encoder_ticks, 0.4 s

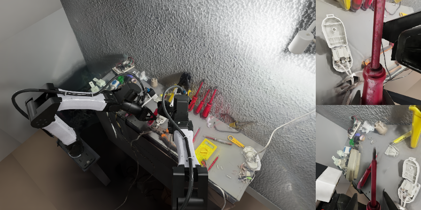R joints 40 116 88 -7 -23 33, 392 109 166, 32 79 -52, 46 -61 -65, 29. L joints -20 85 45 -7 23 -23, 337 119 114, 47 -59 -66, -26 -81 53, 23. Camera -19 -222 986, 41 35 -84, 66 -76 0
2502,3372,3049,1971,1785,2427,29,1821,3010,2565,1968,2314,1786,23

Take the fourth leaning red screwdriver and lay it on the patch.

2461,3181,2836,2034,1986,2343,30,1846,3068,2735,1630,2222,1837,9
